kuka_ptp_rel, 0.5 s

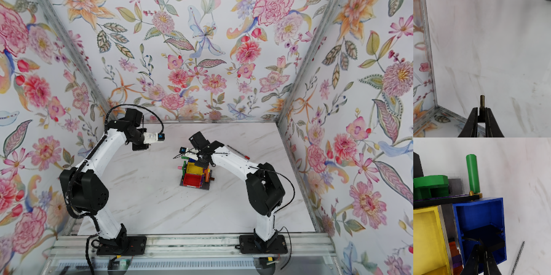R joints 39 107 85 -41 8 -39, 370 -35 133, 44 17 -88, 88 -27 39, 7. L joints -9 103 97 -61 1 76, 419 238 200, 39 -7 -92, -92 -10 -39, 11. Camera -120 -61 901, 64 0 -77, -1 -100 0

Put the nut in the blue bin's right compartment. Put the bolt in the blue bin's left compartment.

R: PTP_REL {A1 -0.13, A2 0.09, A3 0.13, A4 -0.14, A5 -0.11, A6 0.17}
R: GRIP(0.0)
L: GRIP(0.0)
